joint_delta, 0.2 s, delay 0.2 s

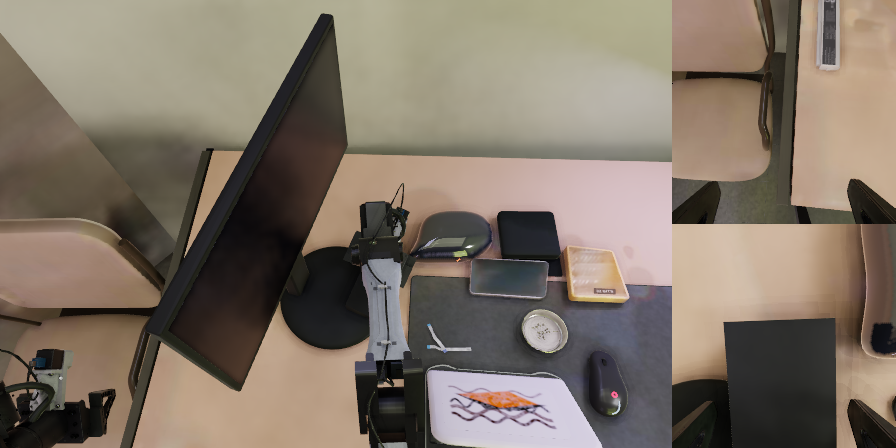R joints 5 151 137 -53 2 29, 593 -184 31, 38 0 -92, -38 -91 -16, 92. L joints 26 58 50 -47 14 19, 255 311 182, 60 3 -80, 6 -100 0, 90. Camera 142 -205 985, 49 11 -86, 7 -99 -9

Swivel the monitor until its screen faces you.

R497500501508498499500
